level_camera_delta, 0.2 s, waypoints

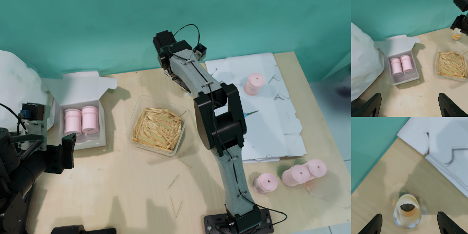R 43 793 490, 28 91 30, 74 -1 -67, 75. L -274 553 191, 4 65 76, 99 6 -11, 81. Camera 849, 0 92 40, 100 0 0

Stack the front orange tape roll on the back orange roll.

R499426508509500504501 L500500500500500500501
